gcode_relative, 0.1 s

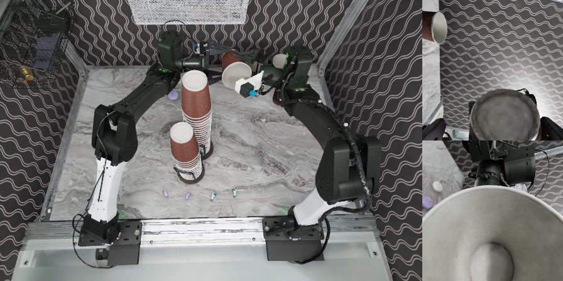R 456 -117 303, 48 87 -11, 27 -2 96, 75. L 494 -91 281, 3 -100 -4, 21 -3 98, 89. Camera -46 -25 830, 43 -1 -90, -2 -100 0

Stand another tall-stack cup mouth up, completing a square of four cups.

T1 G91 G1 X9.6 Y-19.6 Z-8.6 A4.3 B4.0 C-6.1 S72.8
T2 G91 G1 X1.6 Y5.6 Z-1.7 A0.5 B-5.3 C0.5 S90.2
